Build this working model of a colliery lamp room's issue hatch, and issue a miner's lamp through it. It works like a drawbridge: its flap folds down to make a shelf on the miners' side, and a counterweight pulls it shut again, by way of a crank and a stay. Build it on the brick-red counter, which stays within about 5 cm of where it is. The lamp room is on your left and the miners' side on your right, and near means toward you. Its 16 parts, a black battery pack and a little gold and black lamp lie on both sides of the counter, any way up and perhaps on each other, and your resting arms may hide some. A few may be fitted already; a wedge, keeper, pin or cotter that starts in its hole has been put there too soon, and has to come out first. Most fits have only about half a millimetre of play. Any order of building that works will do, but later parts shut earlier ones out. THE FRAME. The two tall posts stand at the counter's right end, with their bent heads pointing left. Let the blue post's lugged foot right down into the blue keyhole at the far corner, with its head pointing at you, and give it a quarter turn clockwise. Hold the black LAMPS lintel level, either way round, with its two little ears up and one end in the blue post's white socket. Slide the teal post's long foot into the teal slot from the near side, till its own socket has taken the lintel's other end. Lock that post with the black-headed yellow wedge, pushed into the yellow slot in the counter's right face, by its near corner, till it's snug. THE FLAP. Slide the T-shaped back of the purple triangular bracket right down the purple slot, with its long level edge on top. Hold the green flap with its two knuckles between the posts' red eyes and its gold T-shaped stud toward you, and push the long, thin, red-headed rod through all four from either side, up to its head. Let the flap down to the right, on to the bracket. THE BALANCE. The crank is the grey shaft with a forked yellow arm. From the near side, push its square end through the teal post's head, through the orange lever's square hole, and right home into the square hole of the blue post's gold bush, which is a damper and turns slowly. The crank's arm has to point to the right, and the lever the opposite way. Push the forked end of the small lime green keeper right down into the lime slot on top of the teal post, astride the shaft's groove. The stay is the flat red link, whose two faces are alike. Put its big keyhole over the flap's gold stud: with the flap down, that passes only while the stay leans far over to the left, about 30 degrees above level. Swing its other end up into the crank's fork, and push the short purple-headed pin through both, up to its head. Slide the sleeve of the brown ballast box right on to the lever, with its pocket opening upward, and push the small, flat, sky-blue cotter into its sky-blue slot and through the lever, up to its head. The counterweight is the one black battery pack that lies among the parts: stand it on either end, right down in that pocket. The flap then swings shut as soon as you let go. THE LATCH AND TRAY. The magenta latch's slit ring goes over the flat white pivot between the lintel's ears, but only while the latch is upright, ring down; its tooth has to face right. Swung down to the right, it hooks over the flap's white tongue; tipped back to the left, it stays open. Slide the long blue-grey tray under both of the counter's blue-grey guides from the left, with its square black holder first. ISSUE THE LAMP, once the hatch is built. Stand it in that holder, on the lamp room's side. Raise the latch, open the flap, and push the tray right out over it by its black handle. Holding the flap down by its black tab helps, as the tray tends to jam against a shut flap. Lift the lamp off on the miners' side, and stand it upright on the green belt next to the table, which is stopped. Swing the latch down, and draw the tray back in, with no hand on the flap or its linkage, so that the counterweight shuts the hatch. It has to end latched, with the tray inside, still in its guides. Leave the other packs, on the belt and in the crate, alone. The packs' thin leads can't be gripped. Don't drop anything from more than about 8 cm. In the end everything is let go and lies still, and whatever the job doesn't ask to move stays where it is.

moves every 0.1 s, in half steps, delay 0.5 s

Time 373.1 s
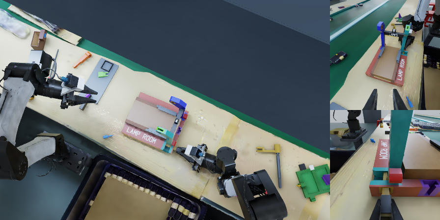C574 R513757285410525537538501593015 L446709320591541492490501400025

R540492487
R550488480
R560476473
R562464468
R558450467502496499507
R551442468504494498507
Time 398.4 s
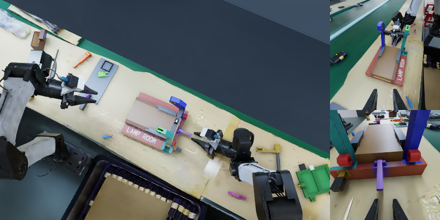C574 R531757298415533541545507589022 L446709320591541492490501400025

R615426466471526481500
R622422467465532475500
R618430463456538470500
R614442455450540466500
R602458450446544466500
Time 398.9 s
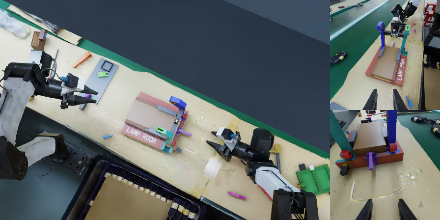C574 R547750295422543545554512583039 L446709320591541492490501400025

R594466447443546465500
R587478446445550465500
R585482452447554464500
R588494453448556463500
R593504454450558462500
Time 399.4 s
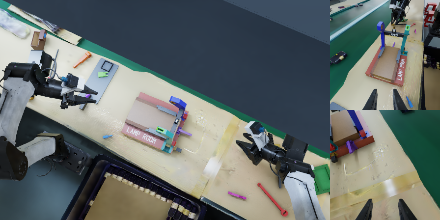C574 R572739292446569548577517562039 L446709320591541492490501400025

R591520458454554465500
R588534457457550467500
R580532463466544472500
R574524473476538474500
R565514484485530478500
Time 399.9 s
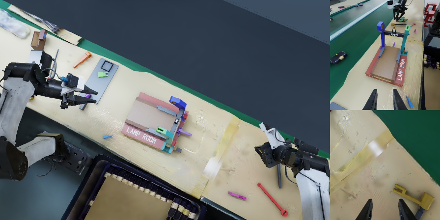C574 R588740284477593530594513531039 L446709320591541492490501400025

R558508492490526480500
R539496499497518486500
R523486506503512492500
R512478512509508496500
R507476514510506497500
